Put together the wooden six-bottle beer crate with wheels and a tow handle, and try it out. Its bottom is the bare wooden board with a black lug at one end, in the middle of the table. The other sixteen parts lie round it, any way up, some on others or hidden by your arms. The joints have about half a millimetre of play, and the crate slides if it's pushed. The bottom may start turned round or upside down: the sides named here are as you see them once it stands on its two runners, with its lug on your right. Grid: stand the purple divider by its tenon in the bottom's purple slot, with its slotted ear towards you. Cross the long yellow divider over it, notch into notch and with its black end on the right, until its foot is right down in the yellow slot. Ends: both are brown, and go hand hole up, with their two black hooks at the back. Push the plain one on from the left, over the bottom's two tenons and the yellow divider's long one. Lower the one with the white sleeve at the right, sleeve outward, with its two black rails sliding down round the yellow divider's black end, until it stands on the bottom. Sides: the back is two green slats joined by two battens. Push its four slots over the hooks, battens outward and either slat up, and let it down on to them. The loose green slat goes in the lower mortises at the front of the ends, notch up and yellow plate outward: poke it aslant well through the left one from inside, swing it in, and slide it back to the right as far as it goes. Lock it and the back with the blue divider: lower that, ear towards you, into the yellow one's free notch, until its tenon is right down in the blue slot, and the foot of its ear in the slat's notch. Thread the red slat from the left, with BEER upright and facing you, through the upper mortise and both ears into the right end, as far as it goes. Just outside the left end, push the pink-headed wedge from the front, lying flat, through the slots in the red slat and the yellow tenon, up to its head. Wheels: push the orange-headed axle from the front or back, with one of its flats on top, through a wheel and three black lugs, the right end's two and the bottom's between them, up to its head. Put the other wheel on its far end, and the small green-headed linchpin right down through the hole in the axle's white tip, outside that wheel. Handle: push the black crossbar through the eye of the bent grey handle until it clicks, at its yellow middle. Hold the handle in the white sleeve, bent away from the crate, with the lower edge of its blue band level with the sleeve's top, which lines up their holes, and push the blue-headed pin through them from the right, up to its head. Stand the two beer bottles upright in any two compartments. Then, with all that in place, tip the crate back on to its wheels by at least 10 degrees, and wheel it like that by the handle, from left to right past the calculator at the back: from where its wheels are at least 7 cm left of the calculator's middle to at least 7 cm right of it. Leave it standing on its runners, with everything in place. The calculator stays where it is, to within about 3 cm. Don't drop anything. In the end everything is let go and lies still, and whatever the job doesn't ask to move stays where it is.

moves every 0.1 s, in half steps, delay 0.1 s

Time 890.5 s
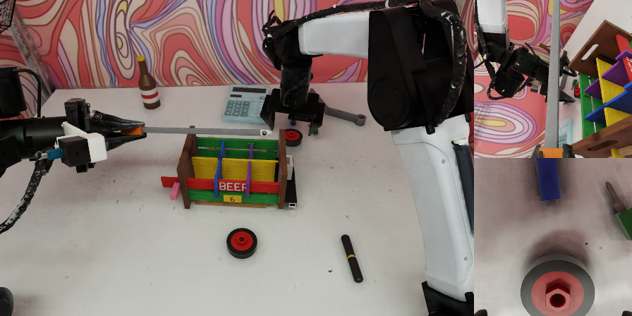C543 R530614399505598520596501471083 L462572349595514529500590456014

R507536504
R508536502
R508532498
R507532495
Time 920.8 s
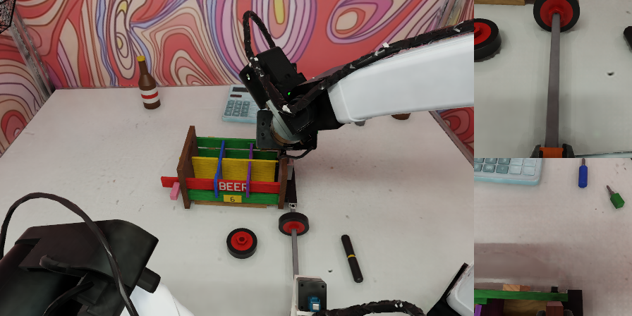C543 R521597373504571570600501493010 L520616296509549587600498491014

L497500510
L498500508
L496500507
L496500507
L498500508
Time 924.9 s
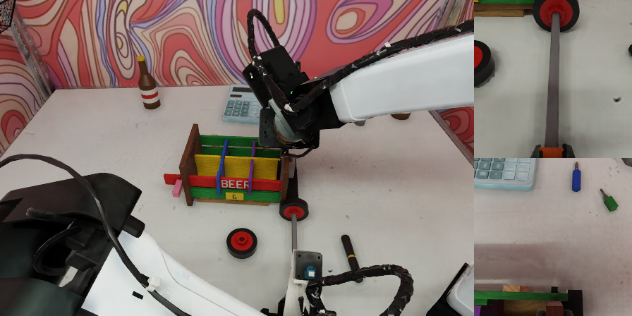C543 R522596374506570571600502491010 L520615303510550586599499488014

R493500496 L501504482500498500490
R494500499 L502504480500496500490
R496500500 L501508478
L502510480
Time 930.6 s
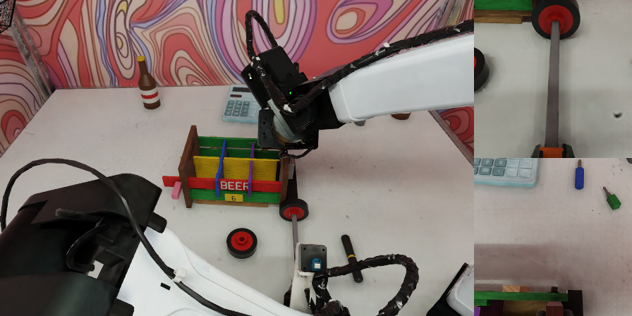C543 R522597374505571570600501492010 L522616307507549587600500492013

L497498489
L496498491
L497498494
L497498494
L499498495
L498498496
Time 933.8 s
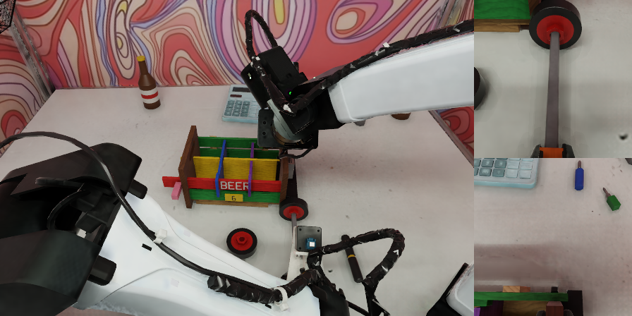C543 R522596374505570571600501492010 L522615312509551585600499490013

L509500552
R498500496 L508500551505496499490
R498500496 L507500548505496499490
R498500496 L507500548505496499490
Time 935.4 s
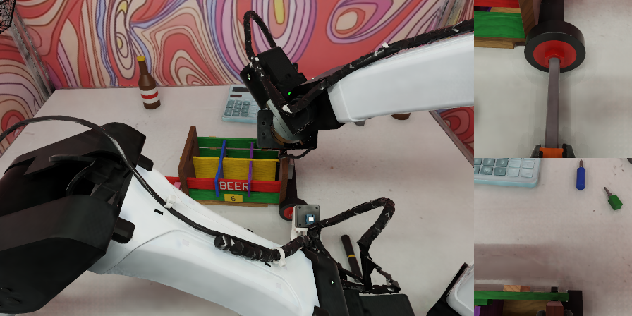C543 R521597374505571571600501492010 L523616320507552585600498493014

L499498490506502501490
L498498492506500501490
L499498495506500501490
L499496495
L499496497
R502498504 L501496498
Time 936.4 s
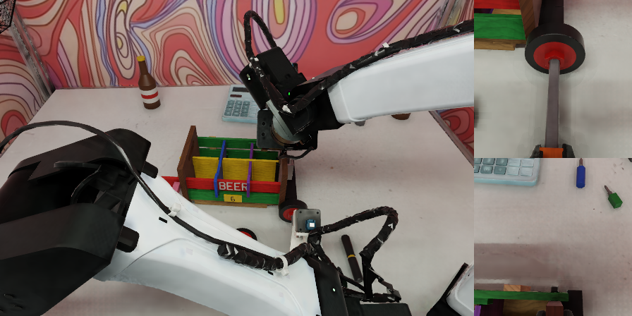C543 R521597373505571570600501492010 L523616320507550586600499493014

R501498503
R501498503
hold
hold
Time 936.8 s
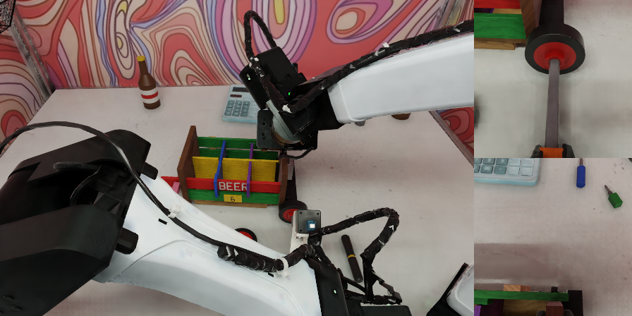C543 R521597373505571570600501492010 L523616319506550586600500493014

L502498504
L502498504
L502498504
L501498522
L501496542499502497490
L504496558
L504496569
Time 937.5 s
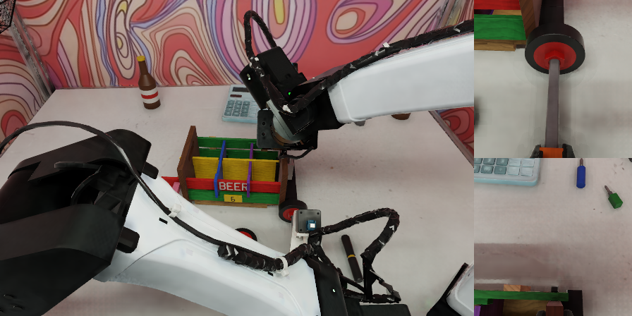C543 R521597373505571570600502492010 L523616320507549587600500492014

L503494562
L503494562
L503494550494502499490
L501494542494504499490
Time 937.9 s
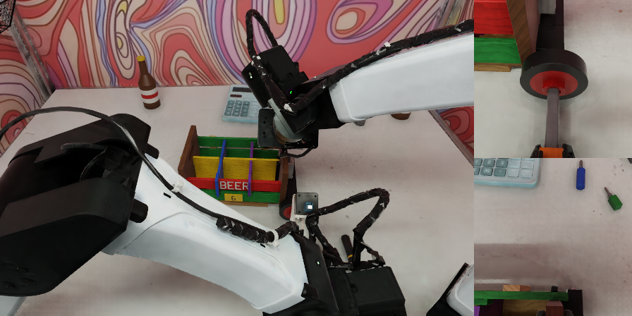C543 R522596374504571570600502492010 L523616328507548588600500492014

L499496537494504499490
L500496532492504498490
L500496532492502498490
L500496535493502496490
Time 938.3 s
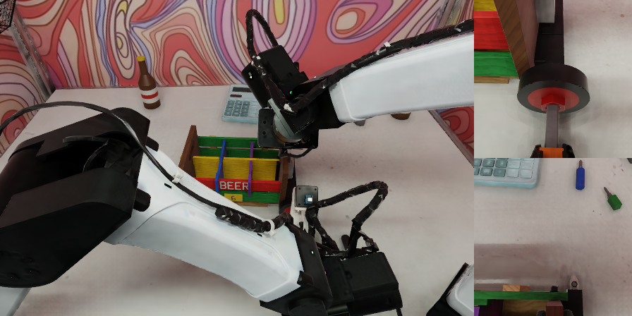C543 R522596374504571571600502492010 L524616332507548588600501492014

L502496536493502496490
L501496531493502496490
L500496523493504496490
L501496519493504496490
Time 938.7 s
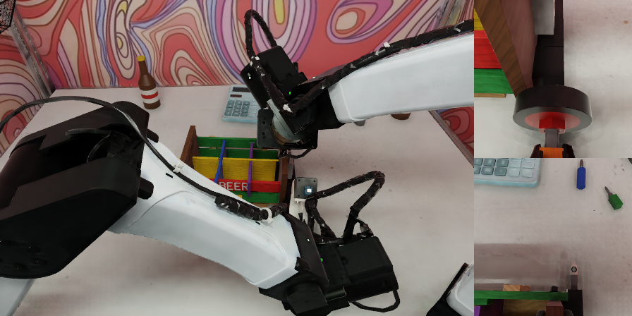C543 R521596374504571570600502492010 L524616335506548588600501492014

L502496517493502496490
L501496514493502496490
L501496514491502495490
L501496514491502495490
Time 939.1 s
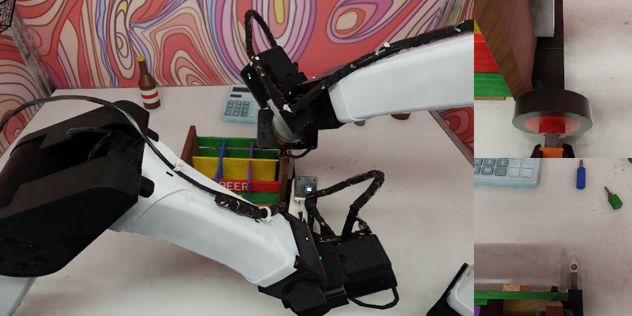C543 R521596374504571570600502492010 L524616336506548588600502492014

L500496512493502496490
L500498507493502496490
L500498500495502497490
hold
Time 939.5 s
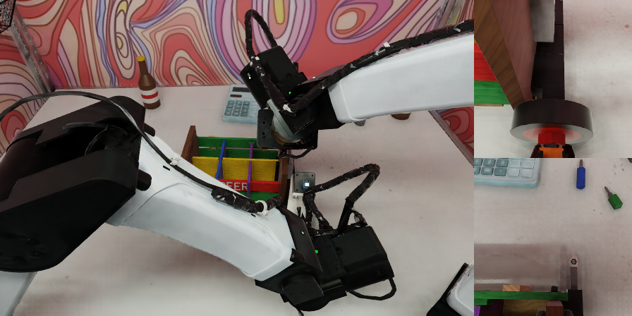C543 R521596373504571570600502492010 L524616337507548587600500492014

hold
hold
hold
hold
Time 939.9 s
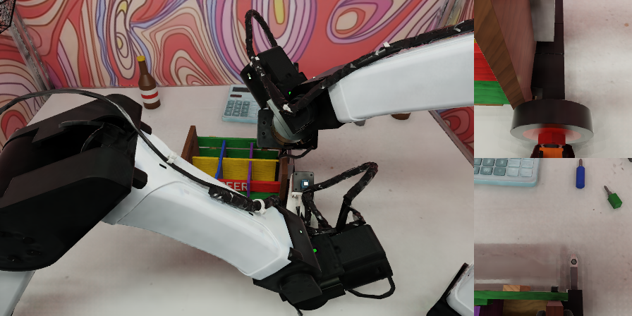C543 R521596373505571570600502491010 L524616337508550586600500491014

hold
hold
hold
hold
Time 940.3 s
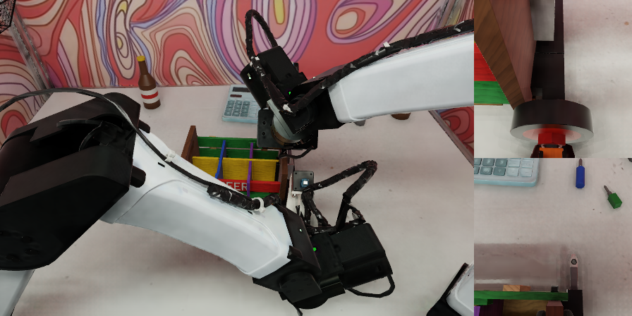C543 R521596373505571570600502491010 L524616337508550586600500491013

L501498503
L500496504
L500496507
L502496513
L502496513
L503496511
L501496510
L501496510
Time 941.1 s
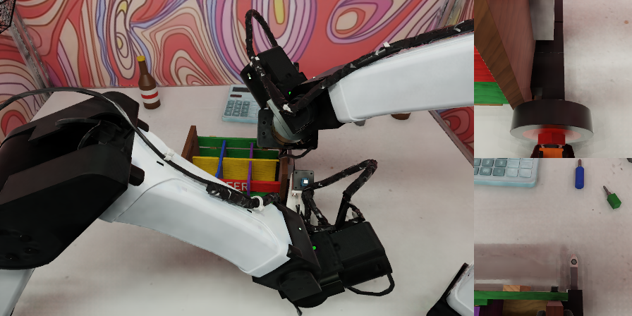C543 R522596373505571570600502491010 L524616337508551586600500490013

L501496510
L501496510
L501496510
L501496510
L501496510
L501496510
L501496510
L501496510
L501496510
R499500502501498498531 L499496502501498498517
R499500502501498498531 L498498496500500500517
R501498503501500498522 L497498494500500500514
R509490517507504500500 L501508482
R510488519509506501500 L502512464
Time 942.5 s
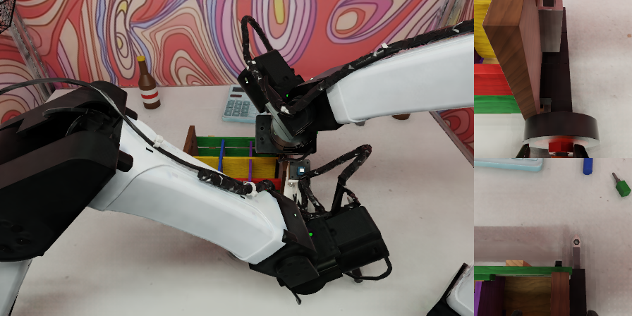C543 R520598371503574567600501495039 L523613340508551586600498492029

R508486518509506501500 L503512451500504504500
R506488517509504501500 L502508441500504504500
R508490514507504500500 L501502438
R507492511505504499500 L501500436
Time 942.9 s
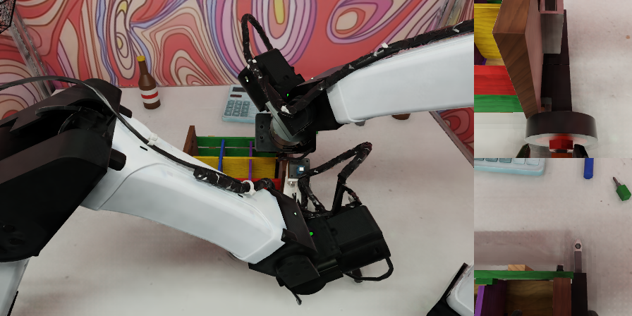C543 R520598372503573568600502495039 L523612338508552585600498492029

R506496506 L500498440
L498498443
L498496443
L494496443502504504500
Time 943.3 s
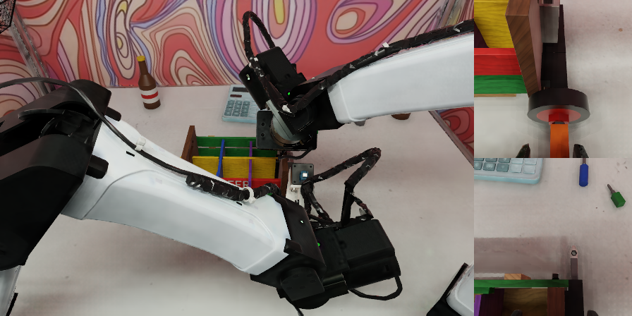C543 R521597373504571570600501493039 L523610333508552585600498491029

L490498446502506504500
L483500453502512504500
L476510458501514505500
L473518463499518509540
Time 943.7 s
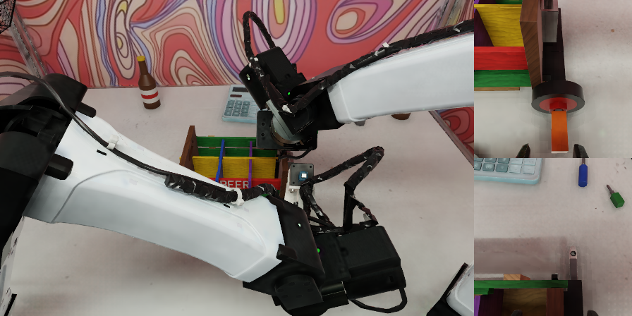C543 R521597373504571570600501493039 L521606330511552585599498489029

L480518467498520508540
L483520465496522507536
L487520462494524506515
L479520457492534507508
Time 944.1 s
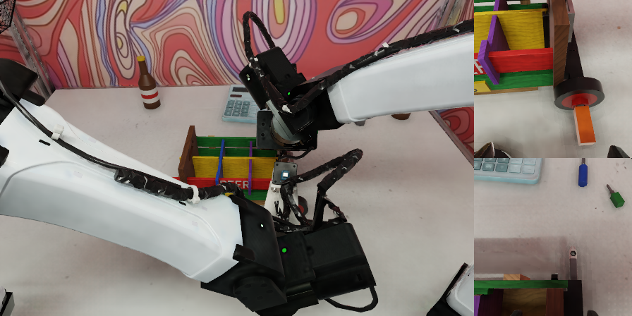C543 R521597373504571570600501493039 L515604329515552584598500483079

L468520456488542509500
L457516454485550510500
L459510455486556508500
L459510455485560510500
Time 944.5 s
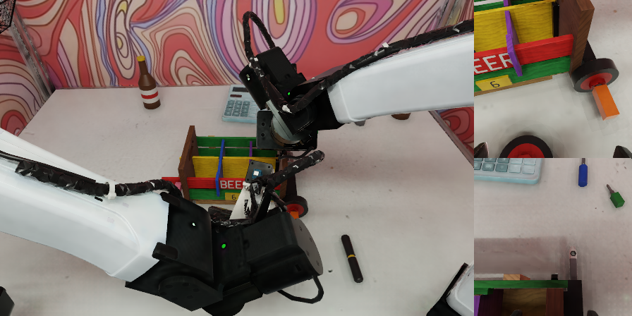C543 R521597373504571570600501493039 L505602326527556578594502466083

L461512452484562512500
R495488485 L462512450484564512500
R491478472499502502500 L463518448484564512500
R491476472 L480526451486552513500
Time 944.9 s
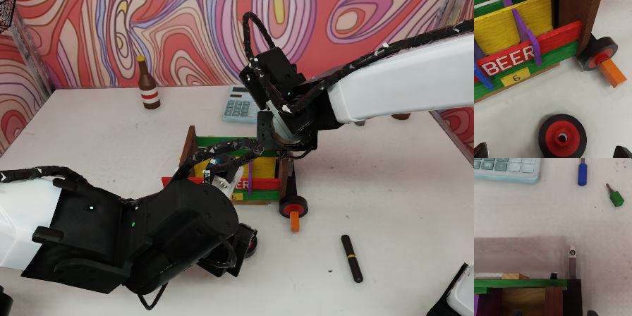C543 R521597372505572569600500493039 L494598324544560567583501445083

R492462470 L486530453486548513500
R495452474506504506500 L489534452486544515500
R495448474508504507500 L478538455485540517500
R495452476506502506500 L482534455486536515500
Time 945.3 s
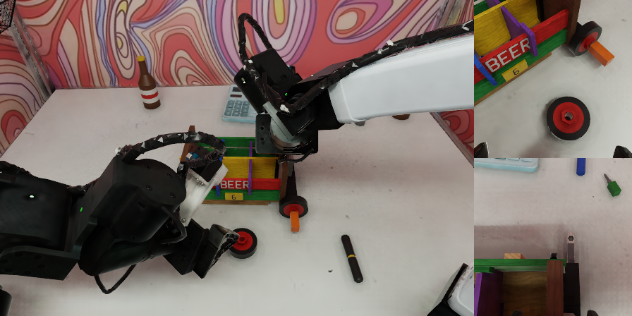C543 R521596368506573568600499493039 L489596322554562557572500431083

R497462482504502505500 L492536458487528514500
R497466485504502505500 L495540460487524514500
R496466484504502505500 L496542463487522514500
R495464481506502506500 L494538466487520511500
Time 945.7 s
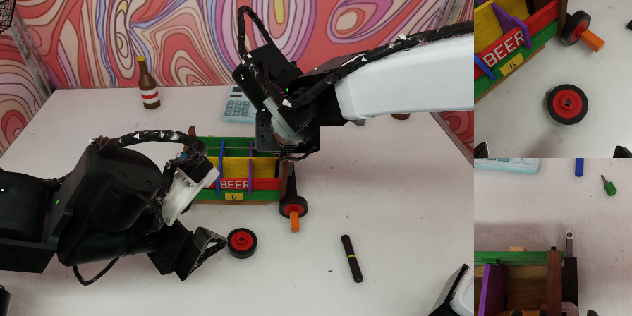C543 R521593366506573568600498493039 L486596321558564550565501424083

R495460481505502507500 L494534466487520511500
R497460482505504507500 L495532465488520509500
R496464486506504506500 L499534467488518509500
R496470491506502506500 L503536467488514509500
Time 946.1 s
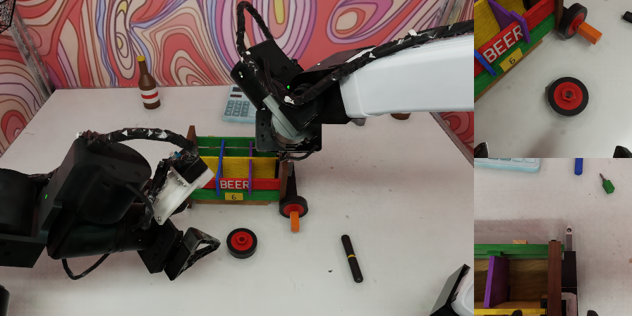C543 R520591364506573568600499493039 L484595320560565547561501421083

R497476494506502506500 L505538468488512509500
R497476494506502506500 L506536469489510507500
R496476495506502506500 L507534472489510507500
R496476495506502506500 L509532473489508507500
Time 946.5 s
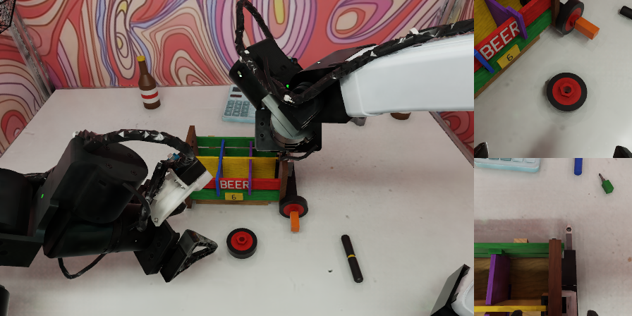C543 R520590363506573568600499493039 L484596320560566545559501420083

R498478496506502506500 L506528478492506507500
R498484499 L506522482493504505500
R500494500 L503512490
L502504497
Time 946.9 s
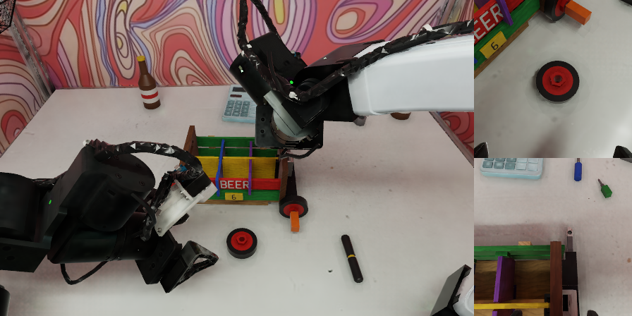C543 R520587363505571570600501492039 L484600317559569541556500417083

hold
hold
hold
L516514509
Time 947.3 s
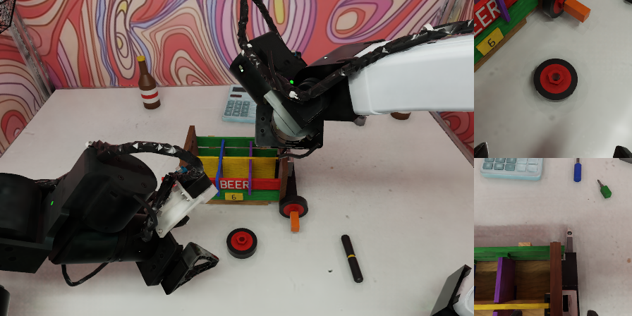C543 R520587363505571570600502492039 L484600317559570540557499418083

L529528517
L546544529
L556546535503502495500
L557536538506502490500
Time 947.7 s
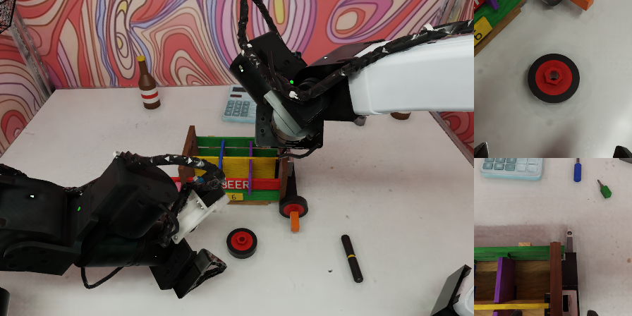C543 R520587363505571570600502492039 L488608318556574538557500418083

L556524539508502486500
L552514537509502484500
L549508535510502487500
L540500530509502489500
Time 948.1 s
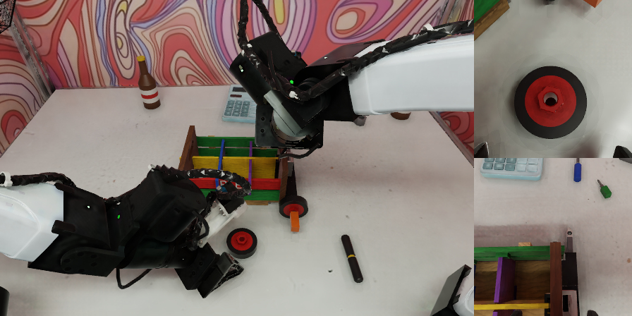C543 R520587363505571570600502492039 L494616322556574538557499418083

L538494527509502489500
L537488528509502489500
L537486528509502489500
L532488528508502491500
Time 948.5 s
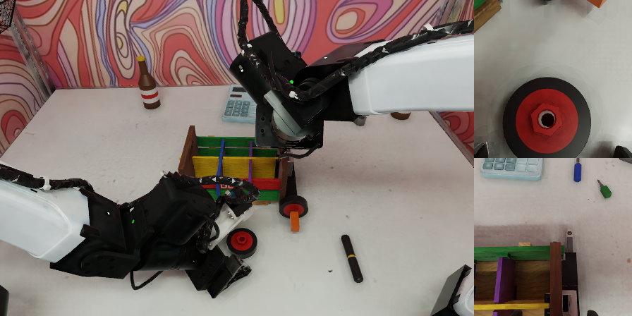C543 R520587363505571570600502492039 L497620323557573538557498418083

L530486524507502492500
L528488523508502493500
L525492521507502495500
L522494522507502495500
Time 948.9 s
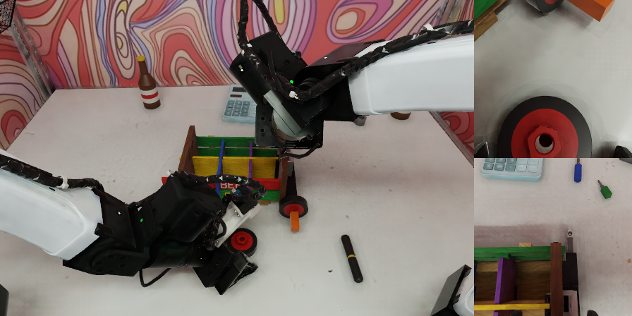C543 R520587363505571570600502492039 L499620325558572539557498418083

L517494519505500496500
L512494516
L508494514
L506494513
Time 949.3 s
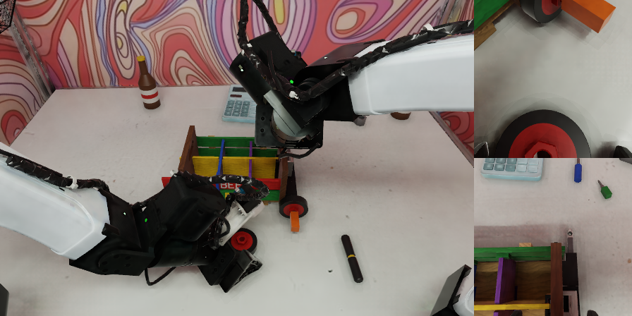C543 R520587363505571570600502492039 L501620326559570539557498418083

L506494513
L506494510
L506494506
L505496503
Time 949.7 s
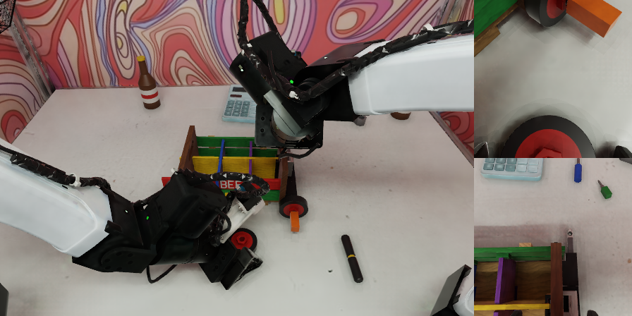C543 R520587363505571570600502492039 L501620327559570540557498418083

L503496502
L503496502
L502496501
hold
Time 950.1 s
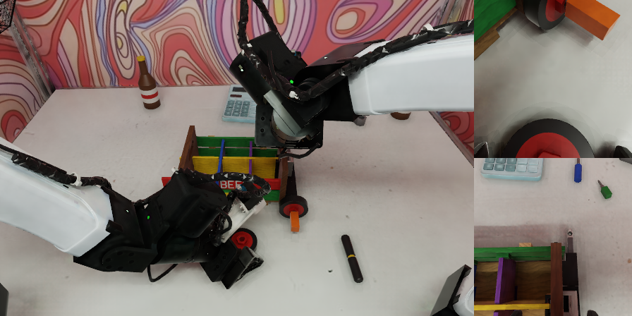C543 R520587363505571570600502492039 L502620327559570540557499418083

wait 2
L500498500500500500460
L500498500500500500460
L500498500500500500460
L500498500500500500460
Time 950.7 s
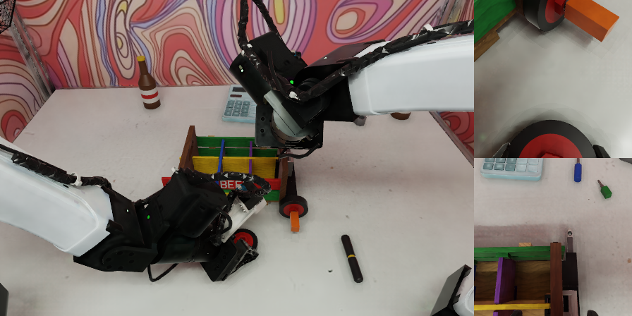C543 R520587363505571570600502492039 L502620327560570540557499418053

L500498500500500500460
L500498500500500500460
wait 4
R500496496497490498500
R503490490496482495500
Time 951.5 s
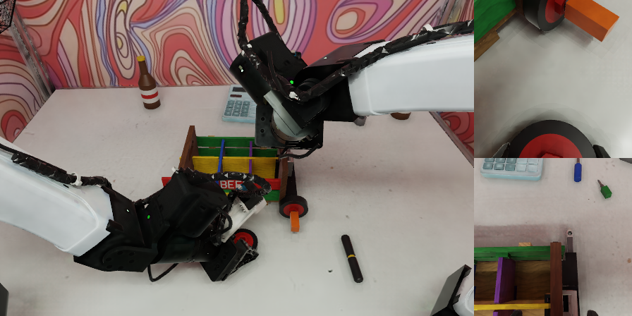C543 R520587363505571570600502492039 L502620327559570540557499418053

R503486483496468495500
R504478477496460495500
R502474476498456496500 L500472500
R498474480500454496500 L500444500
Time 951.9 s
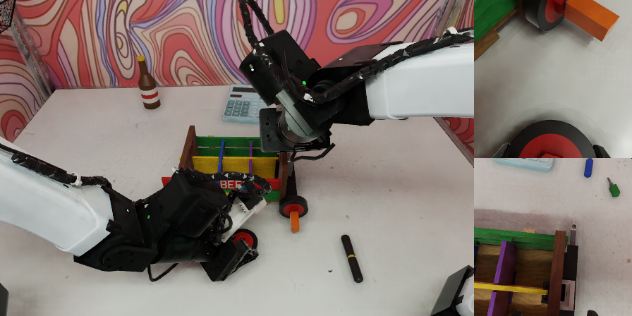C543 R520586360498573568600498505039 L502620327559570540557499418053

R494480478501452494500 L506438478494510503490
R494482478501450494500 L510450455483522509490
R491478476505448496500 L503488432473530519490
R489476475507444495500 L492518419466536527490
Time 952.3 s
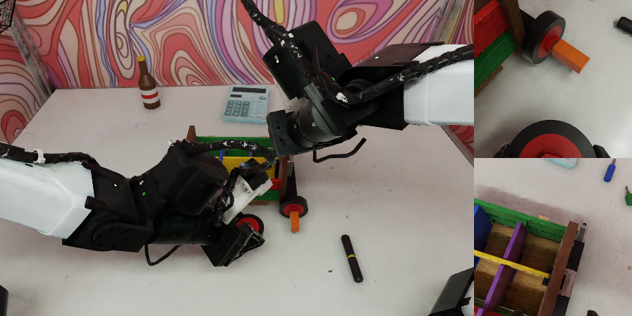C543 R521585356486574566596495526039 L505608326562569536553496415053

R488476472512442495500 L471532423461534528490
R487476471514442496500 L460530430456532528490
R485478470516442496500 L444526444451528525490
R482476471518442497500 L435518457450522522490
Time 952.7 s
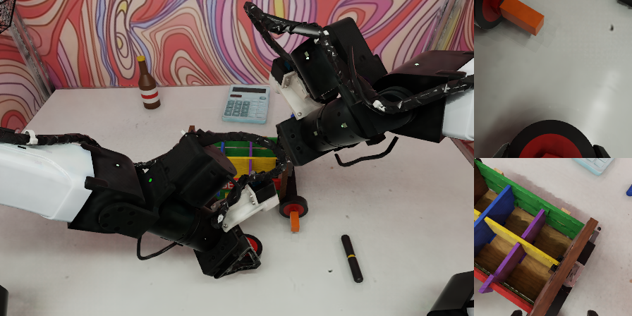C543 R521583351472572563586490549039 L502610318557581514541486410053

R482478471523442497500 L432510458446518517490
R482478471524442498500 L432504449444518513490
R483478469527442497500 L437490445442516508490
R480476470529442498500 L441480442440514504490
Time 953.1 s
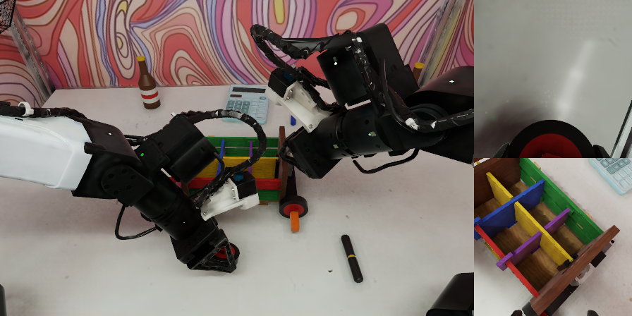C543 R521582346459569560571482568039 L493611316551586492539468414053

R480476470532444498500 L445468443438510499490
R480478467533444499500 L450460443439508494490
R480480467535446500500 L456450444439504490490
R481480468537446501500 L461444445438502487490
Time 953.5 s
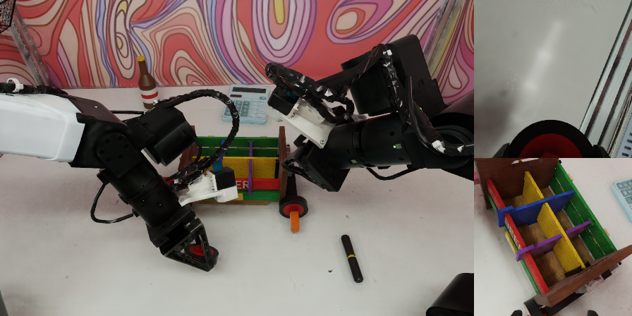C543 R520582342447563556552471581039 L485607314552580470538447424053

R481480468538448502500 L472432468447496480490
R482480467541448501500 L482424492457490475490
R481480468540452503500 L493432519479488476490
R482480471538456502500 L504442537498488480490
